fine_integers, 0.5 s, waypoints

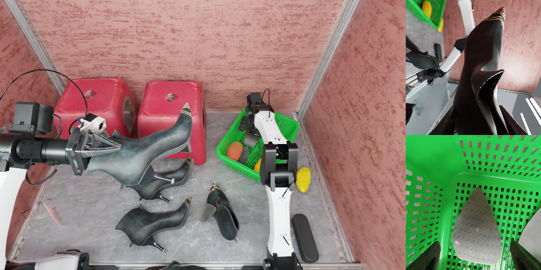R 573 -307 62, 40 -14 -91, -39 -92 -3, 80. L 189 128 436, 7 -98 -19, 6 -18 98, 49. Camera -121 -69 891, 63 -1 -78, 0 -100 1
57254,-30738,6181,29493,-6144,6601,8017,18896,12769,43598,17554,1076,180,4922

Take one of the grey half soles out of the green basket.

57153,-30871,3219,29391,-6328,6779,8022,18914,12769,43607,17550,1062,195,563
